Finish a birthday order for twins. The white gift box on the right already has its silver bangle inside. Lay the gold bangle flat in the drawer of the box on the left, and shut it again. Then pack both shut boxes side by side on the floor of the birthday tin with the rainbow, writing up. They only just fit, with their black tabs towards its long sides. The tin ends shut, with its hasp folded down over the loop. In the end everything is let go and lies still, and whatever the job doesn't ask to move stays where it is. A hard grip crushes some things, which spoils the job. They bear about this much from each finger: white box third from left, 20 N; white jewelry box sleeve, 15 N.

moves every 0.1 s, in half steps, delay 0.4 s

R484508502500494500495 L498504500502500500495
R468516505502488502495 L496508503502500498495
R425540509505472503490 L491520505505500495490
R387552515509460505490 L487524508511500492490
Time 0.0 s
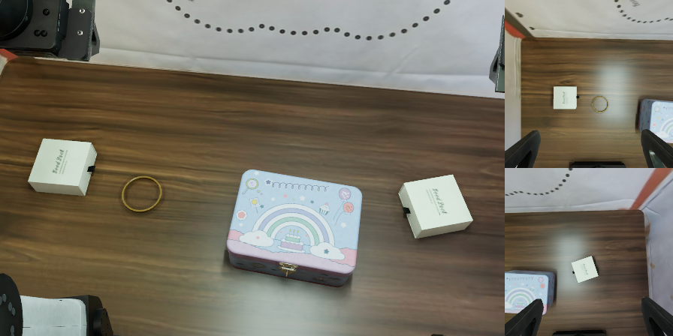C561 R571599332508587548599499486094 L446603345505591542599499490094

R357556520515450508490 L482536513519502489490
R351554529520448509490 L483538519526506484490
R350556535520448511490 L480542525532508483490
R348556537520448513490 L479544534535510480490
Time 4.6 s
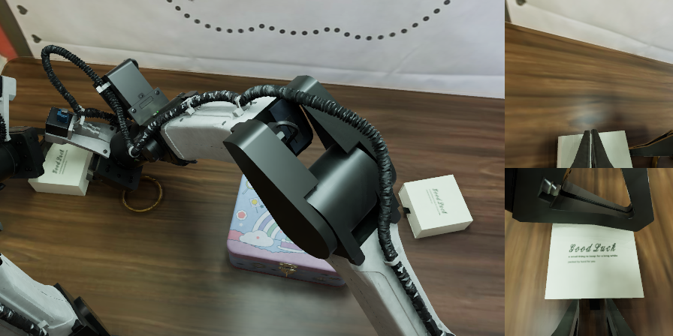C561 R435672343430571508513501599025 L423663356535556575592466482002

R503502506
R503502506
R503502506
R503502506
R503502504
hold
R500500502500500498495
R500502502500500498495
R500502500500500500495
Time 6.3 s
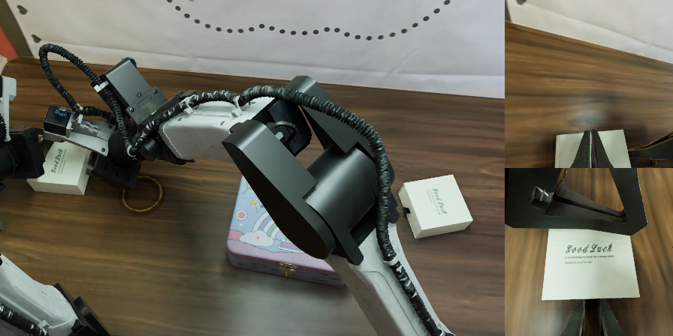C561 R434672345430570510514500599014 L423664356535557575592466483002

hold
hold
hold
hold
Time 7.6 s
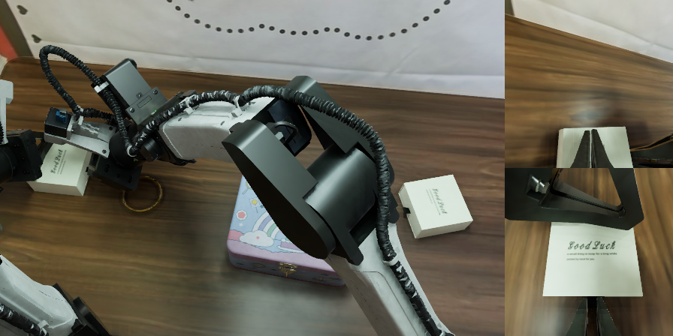C561 R435672344430571508512501599010 L422664355534558574592464485002

R515504534500476498500 L501480506509504503500
R513506508497482496500 L501490506507504503500
R507506493497488496500 L501502504506502501500
R508506487495494497500 L500516502
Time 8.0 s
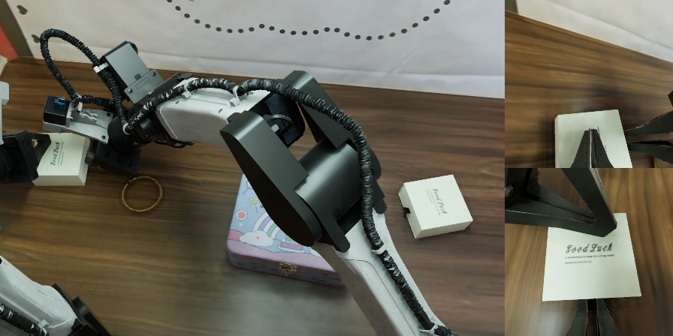C561 R433672350429570503504500600010 L421664354534559573592464486002

R504504489 L500526500
R505504493 L502534498
R503502493 L505544495
R503502495 L505536495
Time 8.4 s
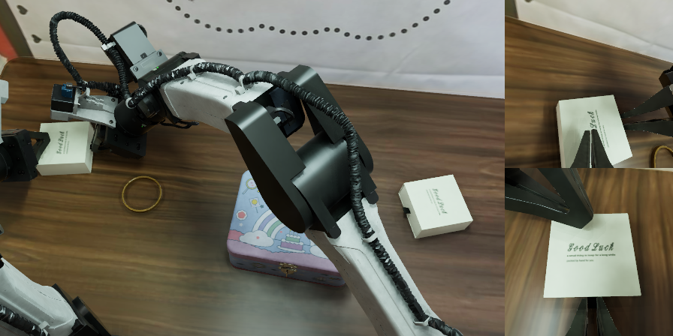C561 R435672354429570498497499600009 L421663354534558574592465484002

L506524497
L504516499
L506516497
R518500501 L508518497
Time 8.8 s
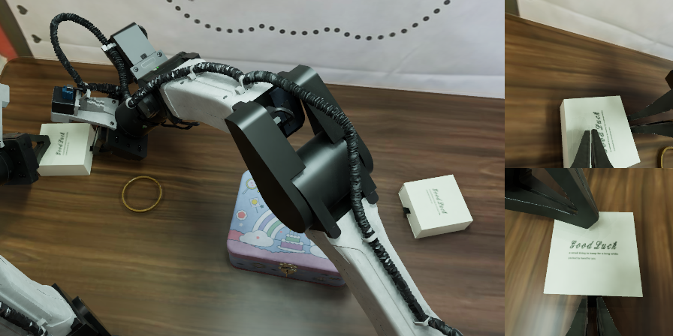C561 R435672353429571497496500600009 L421666354534557575593466484002

R539500502 L508518497
R567502504 L506516497
R594500506 L505514495
R597500510 L505514493
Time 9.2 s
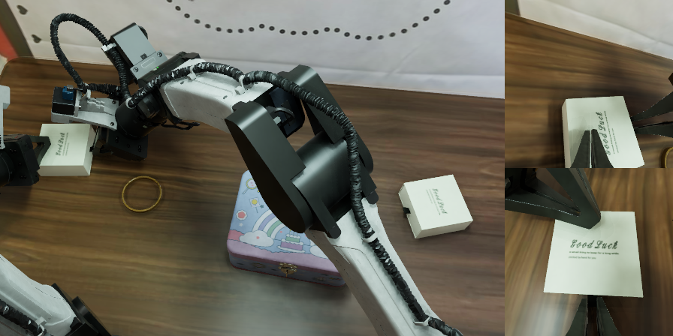C561 R435672353429571496496501600009 L421666355534557575593466484002

R586498509503502495500 L505514493494500499500
R558498509505502495500 L503514493494500499500
R538498508507504493500 L503514493491500497500
R526496508507504493500 L503514491491498497500
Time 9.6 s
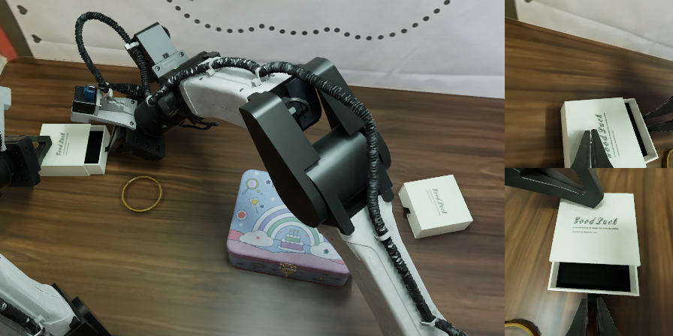C561 R443672353428569494494503600009 L421666355534554577593467482002

R522498509507504493500 L503514491491498497500
R522498509507506491500 L501512492492498499500
R522498509507506491500 L503512491491498497500
R520498509505506493500 L503514491491498497500
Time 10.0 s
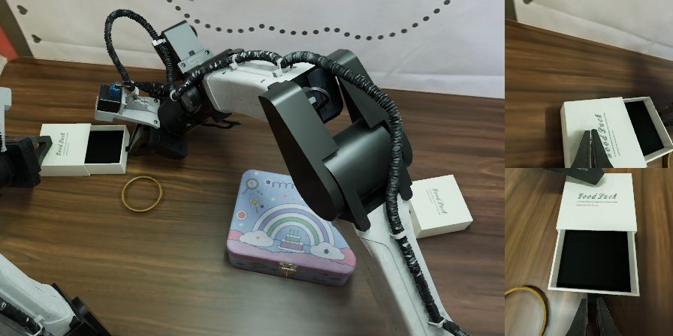C561 R449672353427568492493504600009 L421666355535554577593467481002

R513496508505504493500 L503514491491498497500
R509496507503504495500 L501512494492498499500
R505496507 L501512494492498499500
R503496506 L501512494492498499500
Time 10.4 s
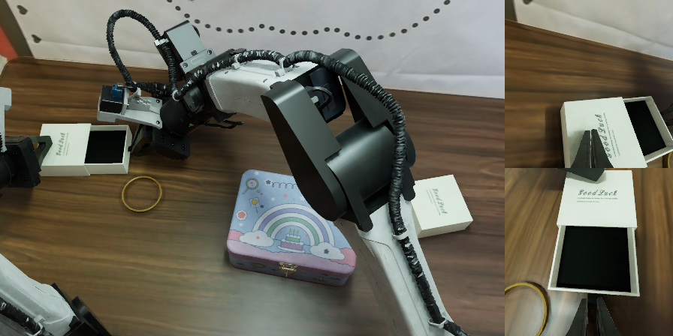C561 R451673353428569493493503600009 L421666355535554577593467481002

R501496506 L499512494492496499500
R501496504 L499512494492496499500
R499496504 L499512492492496499500
R494492501 L499510494492496499500
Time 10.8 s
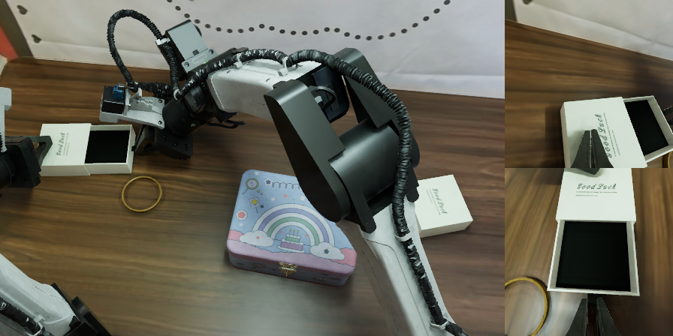C561 R452673353429571495494502600009 L421666355535554577593467481002

R492490499 L499510494492498499500
R492490499 L499512494492498499500
R494490499 L501510494494498499500
R492490499 L501510494494498499500
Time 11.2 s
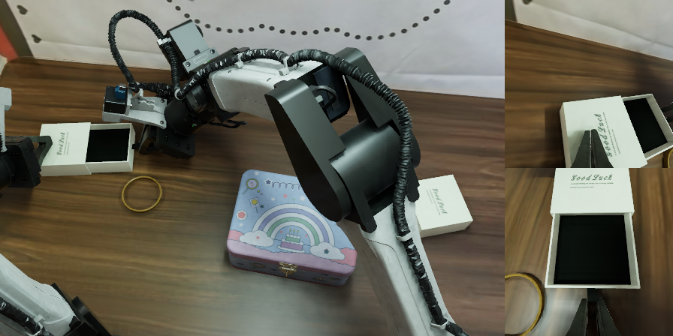C561 R453674354431572497496501600009 L421666355535554577592467481002

R494492499 L499510494494498499500
R494492499 L501510494494498499500
R494492499 L501510494494498499500
R494492499 L499510494494498499500
R494492499 L501510494494498499500
R494492499 L501510494494498499500
R494492499 L501510494494498499500
R494494499 L501510494494498499500
R494494499501498504513 L501510494494498499500
R494494499501498504513 L499510494494498499500
R496494501502500502508 L501510494494498499500
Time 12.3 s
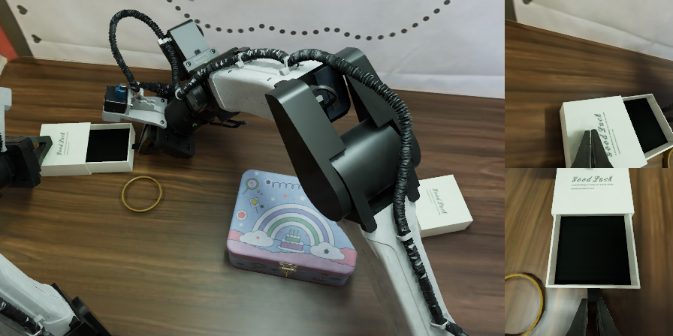C561 R453673354431572496496501600009 L421666355535554577593467481002

R498496502 L501510494494498499500
L501510494494498499500
L501510494494498499500
R506492501 L501490494494498499520
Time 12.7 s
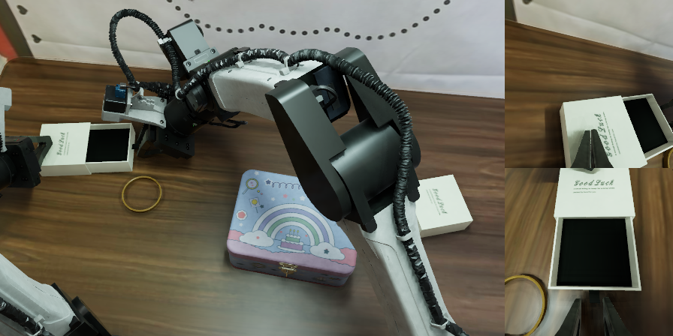C561 R453673354430571495495502600022 L421666355535554577593467481002

R510478500 L501472494494498499520
R524440498500502498495 L521450489485484506512
R538408496497502496495 L538432484478472513500
R577402486495524491495 L581428476470456519500
